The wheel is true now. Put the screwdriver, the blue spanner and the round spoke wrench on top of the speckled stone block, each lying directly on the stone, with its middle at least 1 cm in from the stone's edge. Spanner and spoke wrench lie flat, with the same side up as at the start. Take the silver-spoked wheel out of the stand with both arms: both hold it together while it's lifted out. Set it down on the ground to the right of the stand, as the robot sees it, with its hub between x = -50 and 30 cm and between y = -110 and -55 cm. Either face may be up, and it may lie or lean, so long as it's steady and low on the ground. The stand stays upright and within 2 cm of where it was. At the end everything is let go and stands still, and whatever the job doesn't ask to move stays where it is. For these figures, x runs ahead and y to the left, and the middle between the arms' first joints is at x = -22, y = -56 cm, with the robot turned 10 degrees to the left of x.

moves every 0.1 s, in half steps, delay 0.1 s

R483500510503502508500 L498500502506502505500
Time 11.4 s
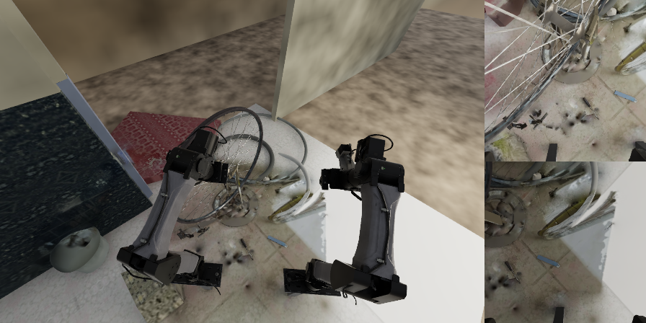C552 R584648340501588547600502495092 L473648349504588547600500492092

R466502523509504515500 L496500502509502507500
R440500538514506525500 L494500503517504514500
R423500549519508536500 L492490503526504519500
R434492542519508532500 L489482505527504517500
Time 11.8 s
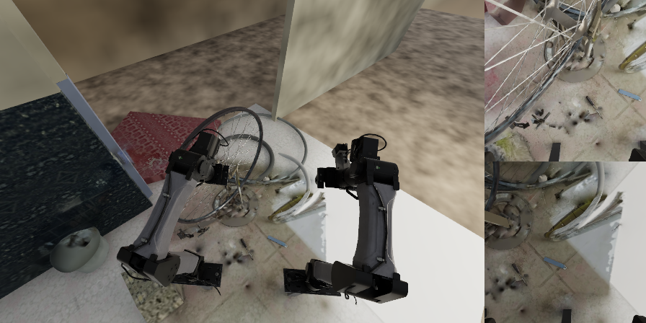C552 R579650343497588548600507494092 L473651348502588547599503490092

R429486543523508536500 L487478509529502517500
R423478547524510541500 L485480515530502519500
R432476540523506534500 L489484511527502517500
R427470543524508539500 L487482511529502517500
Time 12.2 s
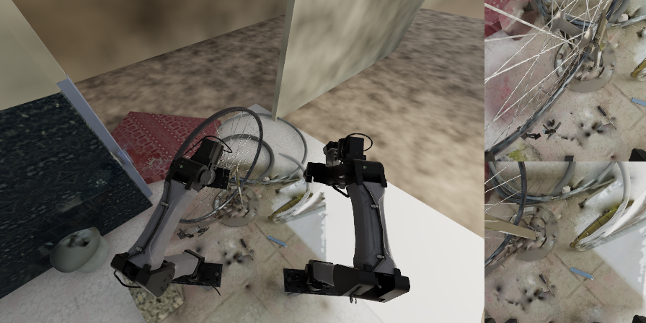C552 R569651349486583554597522491092 L472651348497584555599512488092

R423468545524508541500 L487478513532502519500
R432470536523506536500 L489480511529502517500
R428466539522506540495 L489476511530502517495
R423460543524508543495 L487474513532502517495
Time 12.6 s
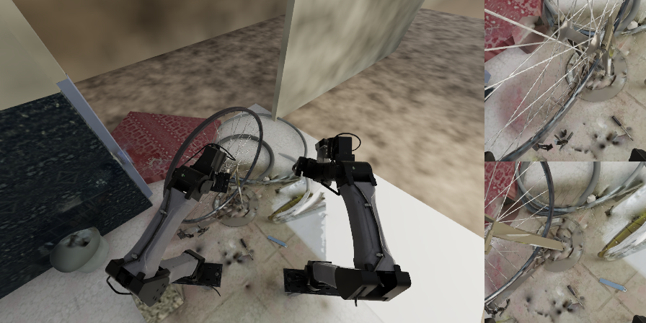C552 R560651355477577559592537489091 L472651348492578562597520487091

R432460536523504536500 L489478511529500515500
R428458537524504541500 L487476511530500517500
R426454541524506545500 L487474511532500519500
R437458532523504536500 L487476509527500515500
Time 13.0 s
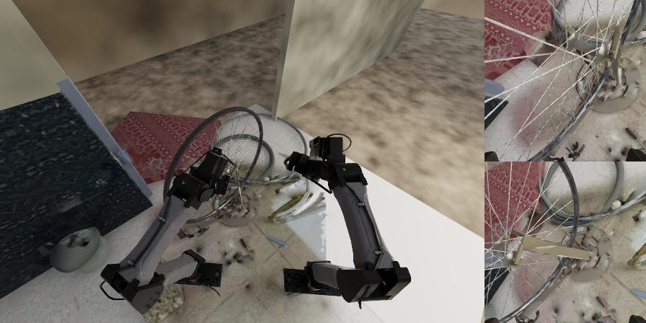C552 R551650360468569565585551488088 L471652348488571569595529486088

R430450535524504541500 L485472509530500517500
R426446541524504545500 L485472511532498517500
R439450532522502538500 L489476507529498515500
R434446536522502540495 L487472509530498517495
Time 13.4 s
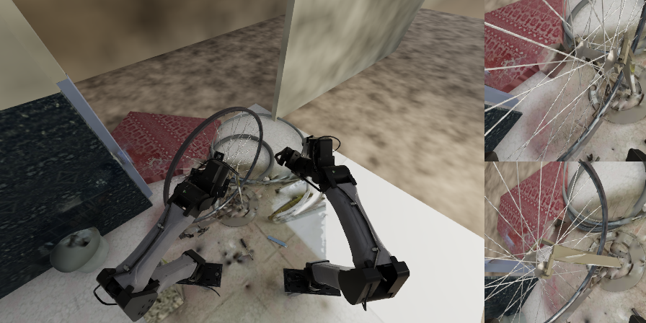C552 R541648365459559570575565489088 L470652348485563576592538487088

R430448541522504544495 L485468511534498517495
R413448544523502550500 L483472508536498522500
R411450550523504554500 L481468506538496522500
R415452552523506554500 L481464508538494522500
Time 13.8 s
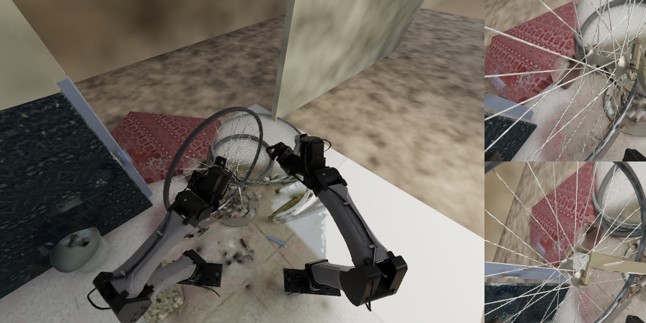C552 R530644370451545574562578493083 L469652349481553582587548489083

R419448552525506557500 L481462508540494522500
R423442549525508557500 L479460506540492524500
R429438549525508557500 L478460504540492524500
R431436546525508557500 L476456502538488522500
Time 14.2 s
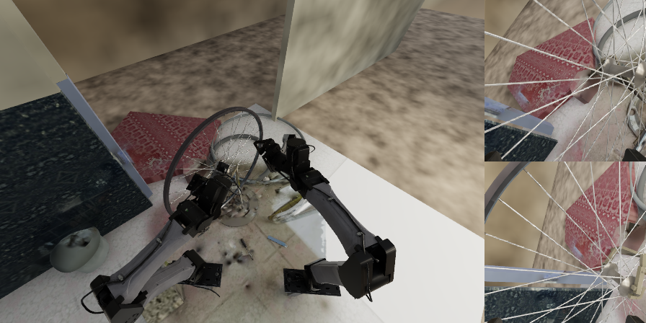C552 R518642375443531576544590497083 L468652349477541588581558495083

R436440542527508557500 L474456501538486522500
R438442536524508559500 L472454497536486522500
R440442534524508559500 L468456495536484522500
R445438531526508559500 L465454491536482520500
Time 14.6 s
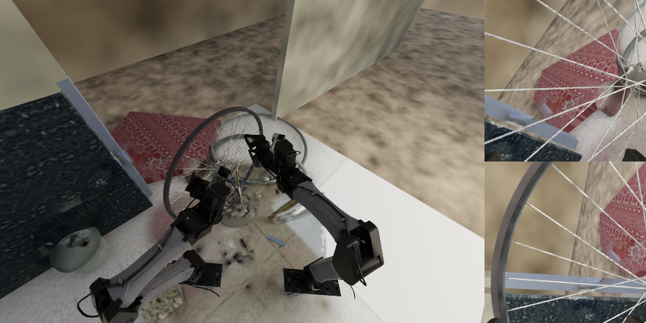C552 R505639381440509579518598503083 L465651349470523592571570506083

R449440527526508559500 L463452486534482519500
R452442521526506559500 L460450482534480519500
R456444518524506561500 L454448477532480519500
R460444514524506559500 L450448477530480517500
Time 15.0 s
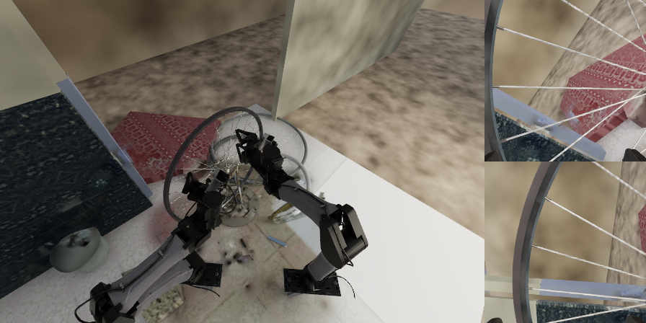C552 R495636386442490581495599509083 L460649348463507592561577519083

R469440511523506554500 L448448477529480513500
R477434508523506548500 L450452479525482510500
R492428503522504538500 L464462482520486506500
R496428502521504530500 L471466491516490502500
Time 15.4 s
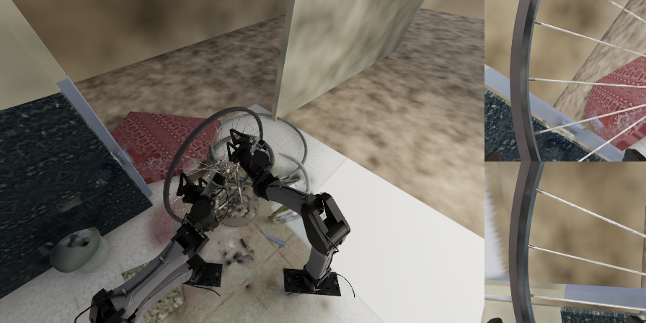C552 R488636389447476581477596513083 L455646346456494590551580530083

R496436504518502524500 L476474498512494499500
R489446507514502521500 L474478499510494499500
R485460507512500519500 L482482504508498499500
R485466509510500517500 L487484507508502499500
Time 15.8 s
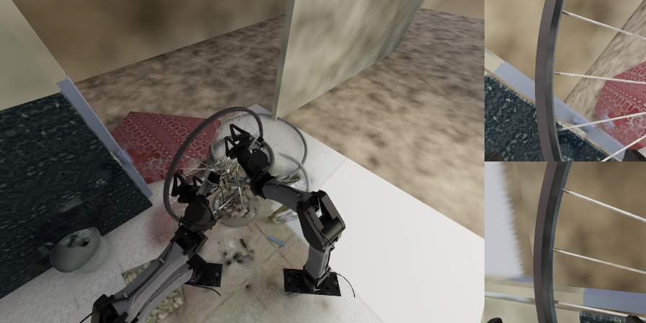C552 R488631390451467581468593519083 L450643345451490587549579537083

R485468509511500515500 L489484507508502501500
R487466505509500513500 L495484506508504499500
R492466499509500513500 L500486504508504499500
R494468495509500511500 L502488502506504499500
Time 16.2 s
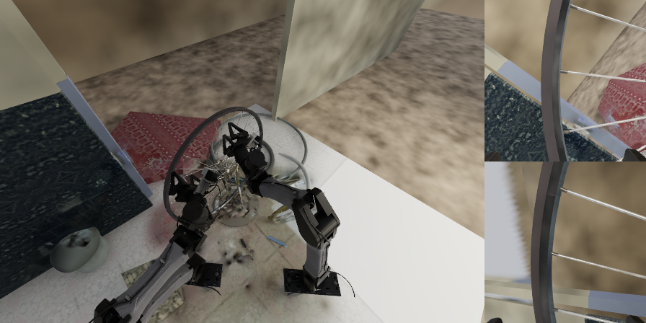C552 R486631392452465581466592519083 L448642346450489586548579538083

R496472496509500509500 L502490502506504499500
R496474496509500509500 L502490502506504499500
R494476497507498507500 L502490502506502499500
R494476497507498507500 L500492502
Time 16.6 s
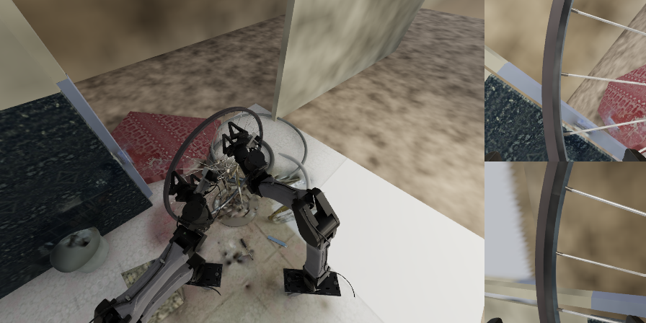C552 R486630392453464581464591520083 L449642346451488586548579538083

R494478497507498507500 L500492502
R494478497507498507500 L500494500
R494478497507498507500 L500494500
R494478497507498507500 L500494500
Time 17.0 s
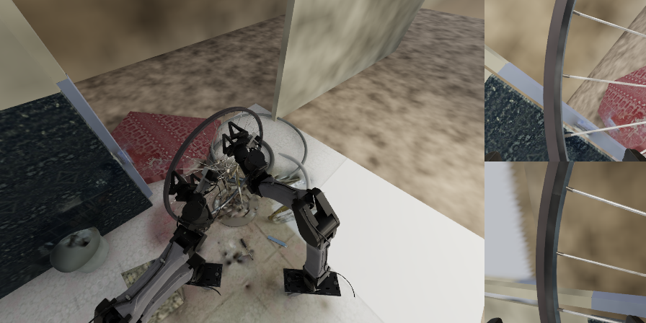C552 R486630392453464581464591520083 L449641346451487586548578539083

R494478497507498507500 L500494502
R496480498505500507500 L500494502
R496484496506500505500 L500496502
R498490498
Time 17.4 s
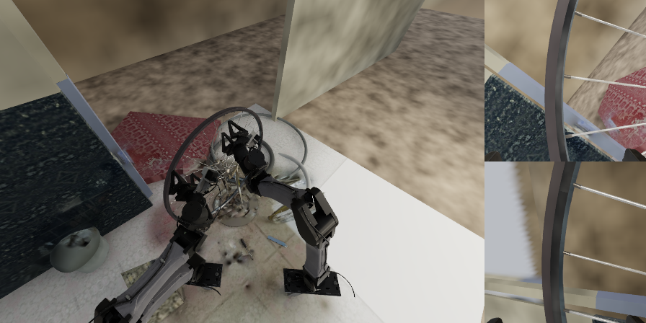C552 R486628392453461579462590522083 L449641346451487586549578539083

R500496500
hold
hold
R493488511 L491488511
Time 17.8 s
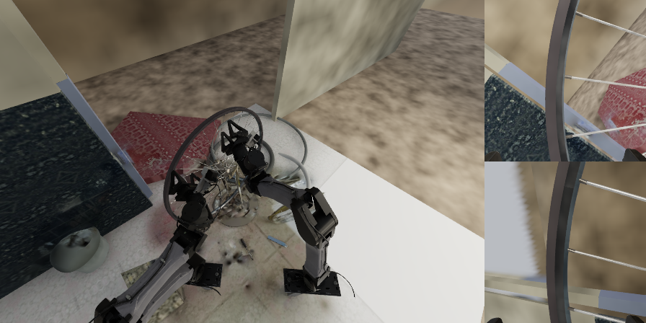C552 R485627391454460579461589523083 L449641346451487586549578540083

R486478521 L482480522
R476470536 L472474539
R469476547494500495500 L475466552500506498500
R464492557491500493500 L480462556502510496500
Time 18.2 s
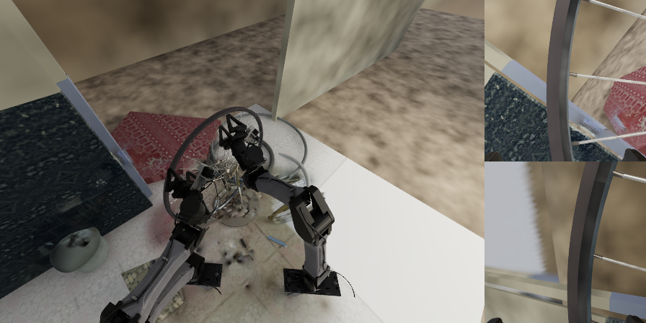C552 R484621393455455577459587527083 L444641349448487585546579540083

R462508563487500491500 L486466557505512494500
R466522557483500488500 L491470549505514494500
R473528552483500488500 L494470540507512493500
R482532536483500488474 L502466522509510493474
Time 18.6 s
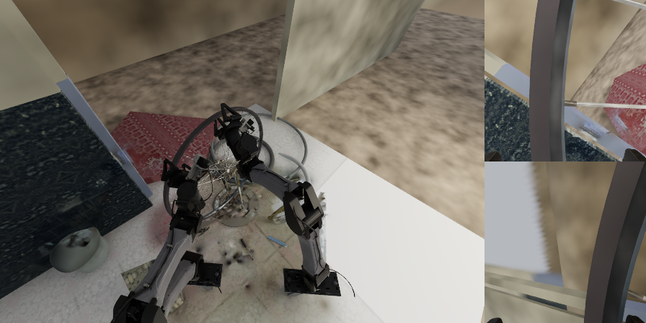C552 R479614401456453576457586528083 L439641359449490585545582537083

R492530525487500491474 L505462509513508493474
R494534518487500491460 L506462501513506493460
R496530516489500491460 L502464498511502493460
R499526514491502493460 L500464496511500493467
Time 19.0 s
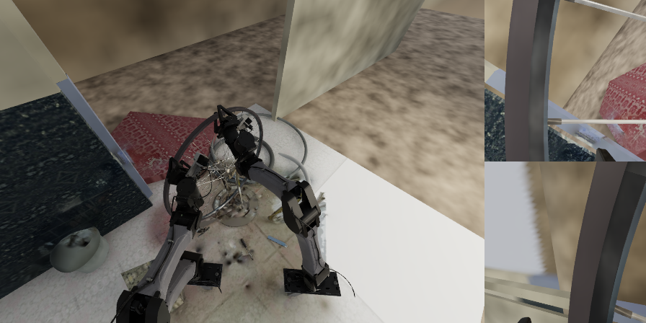C552 R477616403454457578459588525035 L439640361451489587546581536036

R506506505496502498475 L508480499505504494487
R508502501498502498481 L510488499502504496495
R510502501498502498481 L510488499502504496495
R510502501498502498481 L510490497502504496495
R510504499 L511490495502504496505
R513490493502502500490 L511490495
R515476489506500503490 L511490495
R518460482510500505490 L511490495
R522448478513500507490 L511490495
R525438474515500510490 L511490495
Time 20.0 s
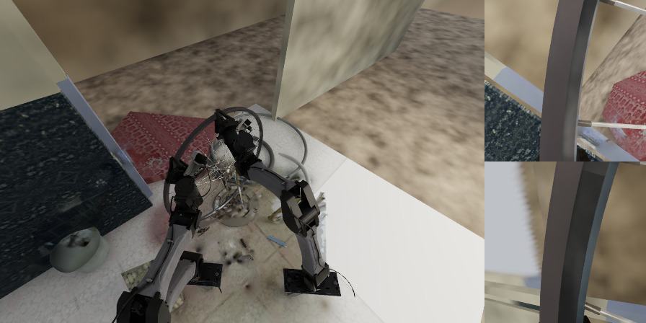C552 R476618404454459579460589523020 L438638361450488586547579539018

R527436472517502510490 L508490497
R527428468519502510490 L508490499
R529422467521502510490 L506490501
R530416465523502512490 L506490501
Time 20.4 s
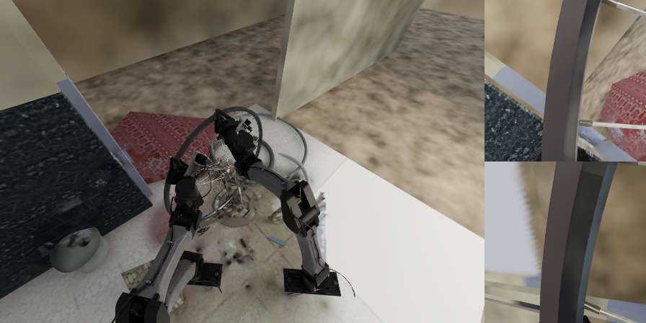C552 R476618404454459578460589523020 L439638360450488586548578539018

R532412461523502512490 L506490501
R534406459525502514490 L506490501
R534400457527502515490 L506490501
R534400457527502515490 L506490501
R536400457527502515490 L506490501
R534400457527502515490 L506490501
R535400455527502515490 L504490500
R535400455527502515490 L504492500
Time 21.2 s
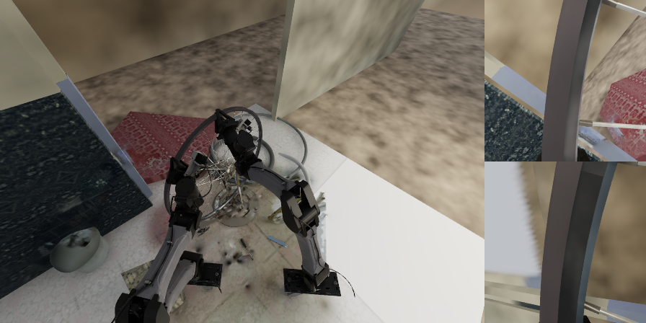C552 R476618404454459578459589523020 L439638360450489586549578539018

R535400455527502515490 L504492500
R535400455527502515490 L504492500
R535400455527502515490 L504490500
R535400455527502515490 L504492500
R535400455527502515490 L504492500
R532402457527502515490 L504492500
R532404457527502513490 L504492500
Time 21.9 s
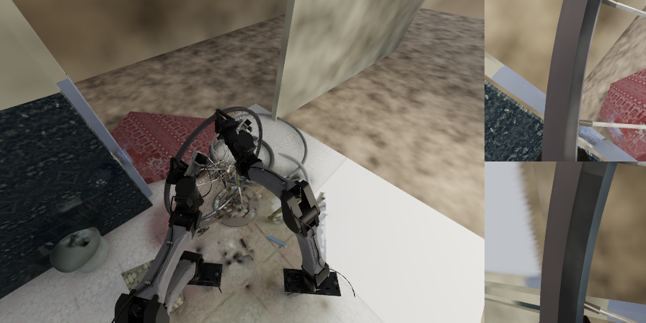C552 R477618404454459579459588523020 L439638360450489586549578538018

R530404459527502513490 L502492500
R530404459527502513490 L502492502
R528404461527500513490 L502492502
R528404461527500513490 L502492502
R528404459527500513490 L502492502
R528404461527500513490 L502492502
R530404461527502513490 L502492502
R528404461527500513490 L502492502
R528404461527500513490 L502492502
R528404459527500513490 L502492502
R530404461527502513490 L502492502
R528404461527500513490 L502492502
R528406461527500513490 L502492502
R528404459527500513490 L502494500
R528404459527500513490 L502494500
R526404458527500513490 L500494500
R526404458527500513490 L500494500
R526404458527500513490 L500494500
R526404458527500513490 L500494500
R526404458527500513490 L500494500
R526406458527500513490 L500494500
R524406460527500513490 L500494498
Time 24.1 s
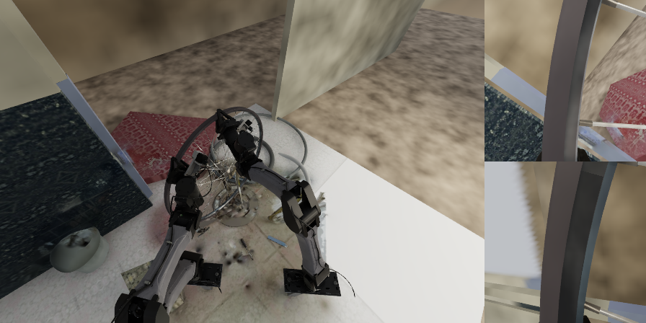C552 R477618404455459579459588523020 L439638360451489587549579538018

R522408460527500513490 L498494498
R522408460527498513490 L498494498
R522408460527498513490 L498496498
R522408460527498513490 L498494498
R522408460527498513490 L498494498
R520408460527498513490 L498494498
R520410460525498512490 L498496498
R520410462525498512490 L498496498
R520412462525498512490 L498496498
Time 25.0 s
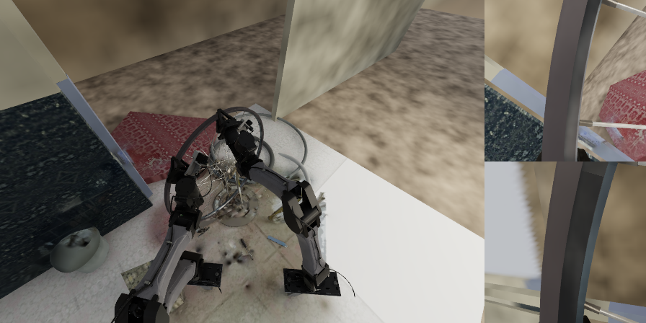C552 R478618404455459579459588523020 L440637360452488587549579538018

R520412462525498512490
R516406463525498510490 L498488498
R514400463525498510490 L500478500500500500500
R511392467523498508490 L498458500
R507384473521498508490 L496442498502500500500
R502376476520498506490 L495422493506498501500
R500378480518498504490 L493412491508498501500
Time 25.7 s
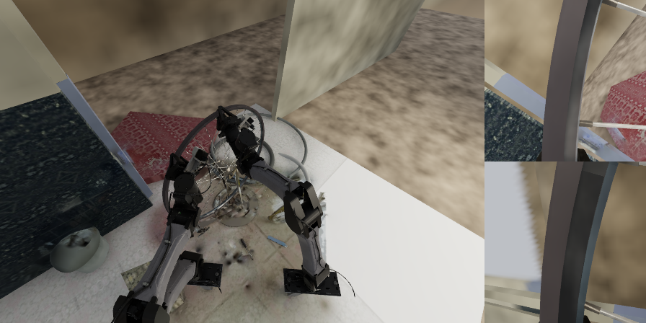C552 R479614404456459580459588523020 L440633361452489587548580537018

R502380478520494504490 L503418486508494499500
R506388477520492500490 L512430483510492497500
R511392473522490500490 L522442478511488495500
R517392470524488498490 L530448477511488495500
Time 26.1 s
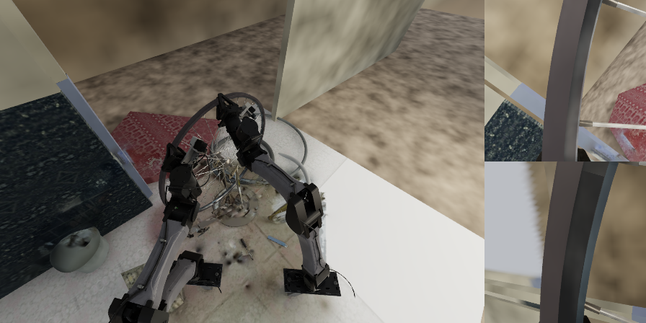C552 R481599403456454578457586527020 L442619360452484586547579540018

R533388471526492501490 L541446488512490497500
R549382471530494505490 L551442497512494501500
R561382476531500507490 L553446517514500503500
R562384480535504507490 L551452529516504504500
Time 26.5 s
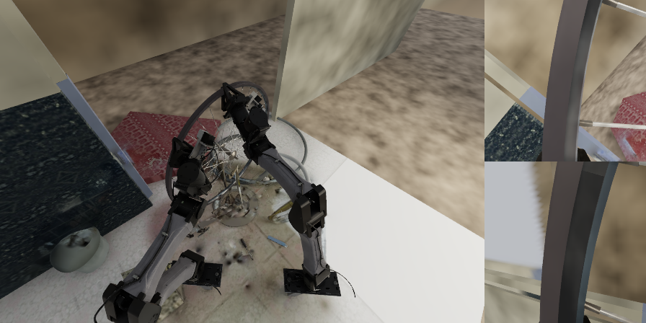C552 R487589403454451574457585530020 L449611361450480584547576546018

R546402478532502505490 L538468526512504503500
R548406479534506505490 L539476534510508501500
R552410483534506505490 L542480542510510499500
R542424484530504505490 L535488536506508501500
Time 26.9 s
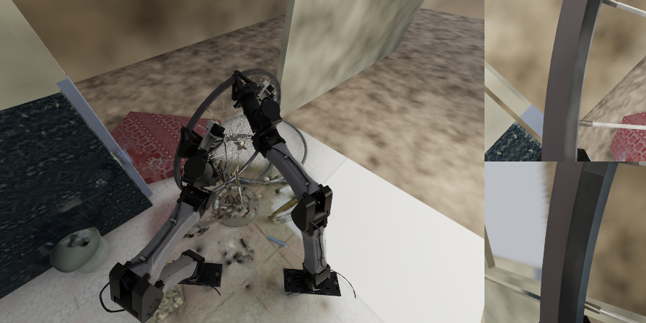C552 R495580404458446573460583538020 L456605365454474585548572549018

R550426485532508503490 L540490544506512499500
R554430487532510503490 L541494550504516496500
R541442488528506505490 L534500542500512498500
R549442489528512503490 L539500550502518496500
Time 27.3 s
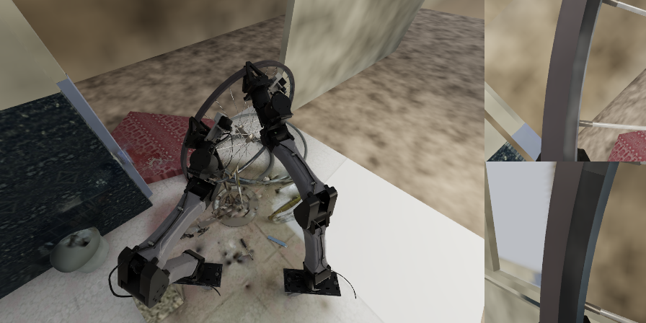C552 R506573406464442573464581546020 L463600373461468587552570549018

R557442490528516503490 L545498555503522494500
R546444486528512505490 L538498546500518496500
R556442485526518503490 L545496551503524494500
R562442484526522501490 L549494553503528494500
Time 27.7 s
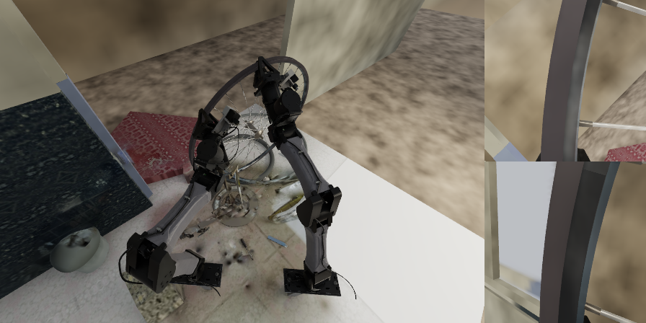C552 R516570408470441575469580551020 L470599380470466589557569545018

R550448483524518502490 L540494542501524494500
R558448484524522500490 L547498551499526494500
R564444480524524498490 L551498553497528492500
R554444477524520500490 L544496542499524492500
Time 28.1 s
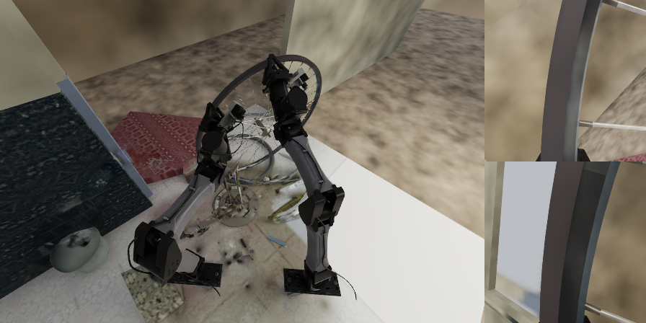C552 R525570411479441578475580554020 L477598388479466592561569539018

R561440474524524498490 L550500545497526492500
R563438470522528496490 L554500547497528490500
R556436465524522496490 L544496538497524492500
R562438464522526496490 L552500541495526491500
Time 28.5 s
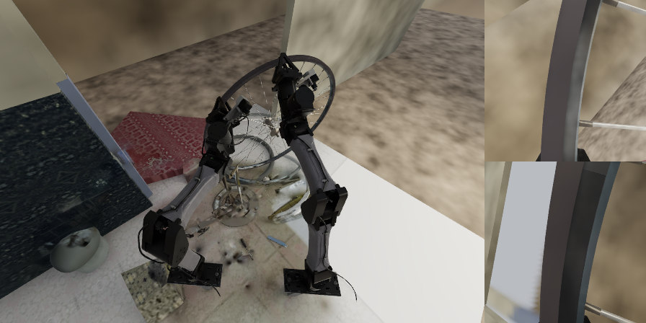C552 R535570414489442581481581555020 L484598397490468594566569530018

R566438462521528494490 L556504544493528491500
R556440461520524496490 L547504537495522491500
R562448464518526496490 L552512541491524491500
R566456466515530495490 L556522544487524493500
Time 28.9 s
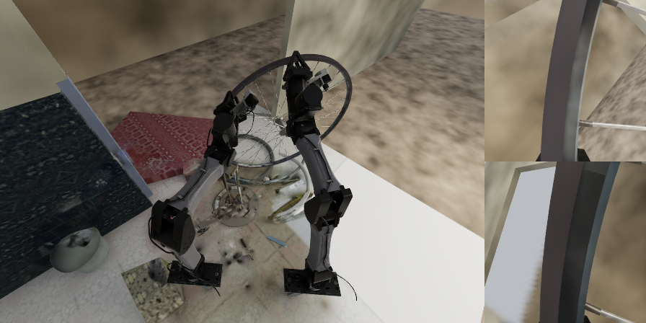C552 R545569415499443582490582557020 L493598404503469595570569520018

R555460469514524497490 L547522537486518495500
R561472470510526497490 L552534539482520494500
R571484473506530499490 L560544540478522496500
R583496470502532500490 L570554541476524500500
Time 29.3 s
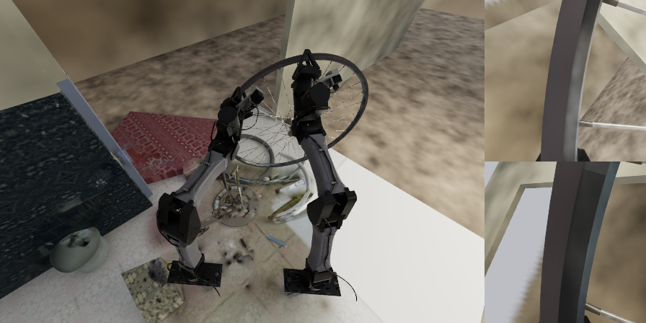C552 R555568413509444582498582557020 L501597409515471594573568510018

R586502464502534500490 L573562537474524499500
R568494464504526498490 L552556527476516500500
R567490456506526501490 L544558520476514502500
R569486448508526503490 L538560518476510504500
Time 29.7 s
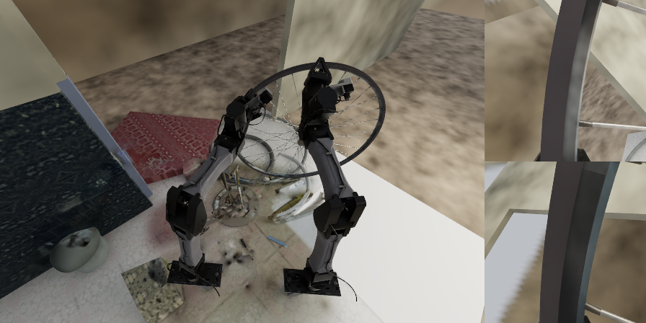C552 R566573411523451584506587550020 L512602413529478593572569494018

R573488447510526505490 L536566518473508505500
R580494443510528505490 L542578518471508507500
R582498440509528507490 L542590518471506509500
R580498441509526507490 L534592519471502511500
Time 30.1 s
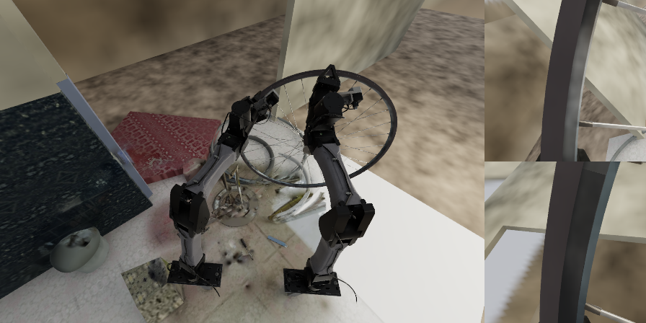C552 R576577405535456583509589544020 L522605412542484589569570481018

R580498443511524507490 L536592520471502511500
R580498443511524507490 L540590518473502511500
R571496451514520505490 L538582518477500512540
R562494460516516506490 L532574519479498510540
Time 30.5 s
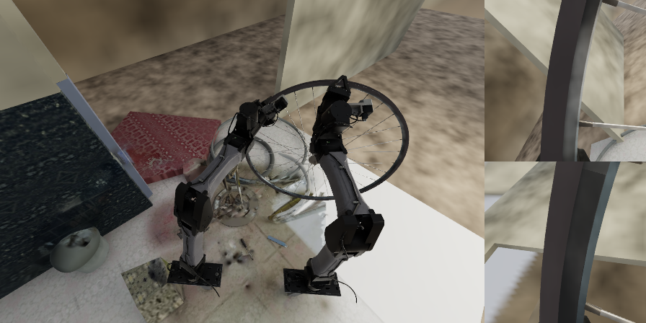C552 R586583398545461580512592538020 L532609410552489585564571470026

R549488469516510504490 L528570521481496508523
R535484475520504504490 L530576521479496510500
R526480476522500504490 L529574513481496508500
R526480476522498504490 L524566502483496508500
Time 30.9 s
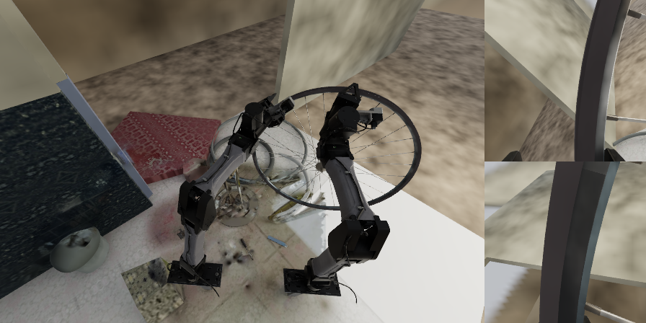C552 R594586394553463577515593534020 L539609408558488581562571466056

R529480475522498504490 L510562485487496507500
R531480475522498502490 L497560472487496507500
R520478482522496502490 L482558478487492507500
R515476489522494502490 L466534473492490503500
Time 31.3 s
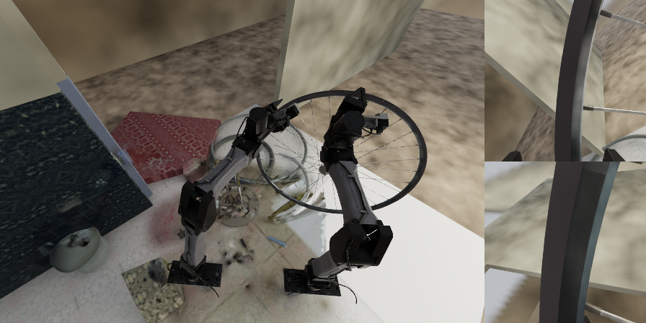C552 R599588390556463574515593534020 L544614404564491577558571460056

R509476493522492502490 L459516472496488500500
R507474495522492500490 L459520472494486499500
R507474493522490500490 L462524478494486501500
R505472494522490500490 L467534489492486503500
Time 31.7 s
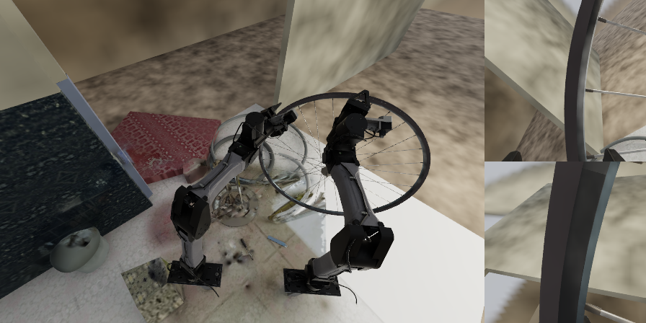C552 R602589388558463573516593534020 L542612398565488575558572461056

R503472494522490500490 L468542495489484505500
R502470496522490500490 L468544499487484505500
R500470496522488500490 L468544497487484505500
R503470494522488500490 L466542497487484505500
